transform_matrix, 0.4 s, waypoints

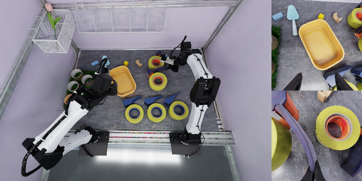R 489 -203 100, 19 51 -84, 97 -25 6, 3. L 287 168 219, 63 -10 -77, -4 -99 10, 59. Camera 0 0 851, 38 3 -93, 2 -100 -3
right matrix: 0.178 0.966 0.187 0.489 0.820 -0.251 0.515 -0.203 0.544 0.061 -0.837 0.100; gripper: 0.003
left matrix: 0.778 -0.042 0.627 0.287 0.029 -0.994 -0.103 0.168 0.628 0.098 -0.772 0.219; gripper: 0.059

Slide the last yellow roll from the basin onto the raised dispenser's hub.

right matrix: 0.196 0.974 0.114 0.484 0.795 -0.227 0.563 -0.204 0.575 -0.020 -0.818 0.042; gripper: 0.000
left matrix: 0.689 -0.248 0.681 0.275 -0.137 -0.967 -0.213 0.229 0.711 0.054 -0.701 0.228; gripper: 0.091
